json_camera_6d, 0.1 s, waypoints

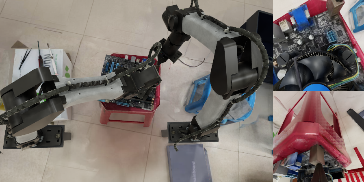R 99 -119 779, -31 46 83, 73 67 -11, 0. L 6 -34 762, 14 -12 98, 82 56 -5, 88. Camera 1219, 10 -24 -97
{"right": {"position": [0.099, -0.119, 0.779], "rotation": [0.608, -0.576, 0.547, 0.733, 0.672, -0.106], "gripper": 0.000}, "left": {"position": [0.006, -0.034, 0.762], "rotation": [0.547, -0.817, -0.182, 0.824, 0.564, -0.051], "gripper": 0.088}}

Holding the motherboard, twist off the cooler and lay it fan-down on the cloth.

{"right": {"position": [0.097, -0.117, 0.795], "rotation": [0.605, -0.594, 0.530, 0.740, 0.666, -0.100], "gripper": 0.000}, "left": {"position": [0.004, -0.030, 0.761], "rotation": [0.555, -0.815, -0.169, 0.820, 0.569, -0.052], "gripper": 0.072}}
